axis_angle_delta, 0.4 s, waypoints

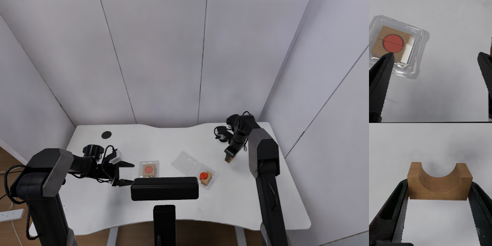R 445 -270 79, 0 4 -100, 71 -70 -3, 59. L 324 190 133, 16 -85 -50, -92 -31 23, 88. Camera -46 -36 891, 66 0 -75, 0 -100 0

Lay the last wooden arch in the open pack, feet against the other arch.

right position: -1.2 2.3 0.5; rotation: -0.04 0.04 -1.00 25.0; gripper: 5.3
left position: 0.0 0.0 0.0; rotation: 0.94 0.33 -0.03 0.1; gripper: 8.8
